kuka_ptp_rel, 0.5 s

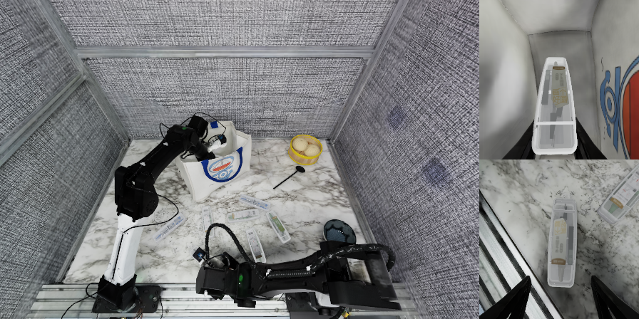R joints 87 90 41 -13 18 28, 76 27 42, 34 42 -84, 80 -60 3, 74. L joints -21 139 131 -60 11 36, 507 70 113, 27 -32 -91, -86 -51 -8, 39. Camera -58 -56 795, 64 0 -77, -1 -100 0

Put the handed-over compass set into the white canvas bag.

R: PTP_REL {A1 -0.37, A2 -1.16, A3 0.00, A4 0.21, A5 -1.04, A6 -0.14}
R: GRIP(74.4)
L: PTP_REL {A1 0.35, A2 -0.10, A3 0.46, A4 -0.08, A5 0.64, A6 0.65}
L: GRIP(0.0)
